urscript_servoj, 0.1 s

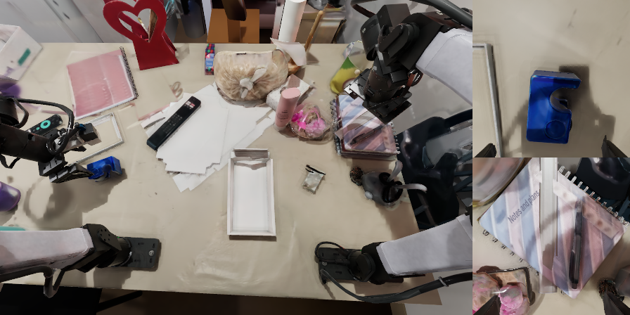R joints 8 104 89 -66 25 58, 379 -330 160, 21 -39 -89, -80 -59 7, 80. L joints 36 89 61 -65 13 95, 223 429 93, 10 -19 -98, -85 -52 2, 80. Camera 57 -10 580, 37 4 -93, 5 -100 -2
servoj([0.1321, 1.8066, 1.5495, -1.1460, 0.4400, 1.0170]) # right
rq_move(34) # right
servoj([0.6334, 1.5515, 1.0618, -1.1281, 0.2205, 1.6613]) # left
rq_move(32) # left

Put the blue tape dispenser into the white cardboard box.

servoj([0.1533, 1.7615, 1.5681, -1.1577, 0.4562, 1.0645]) # right
rq_move(33) # right
servoj([0.6471, 1.5679, 1.0450, -1.1106, 0.2073, 1.7656]) # left
rq_move(34) # left
